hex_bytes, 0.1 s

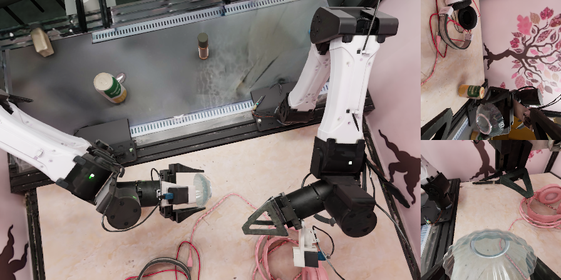R -28 556 -28, 93 37 5, 4 3 -100, 82. L 94 512 -100, -87 24 -43, -26 -96 -1, 92. Camera 761, 0 99 16, 100 0 0

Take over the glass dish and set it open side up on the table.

79E7FC82E7FD71F7FE2C38A17AB7B78967E8817000
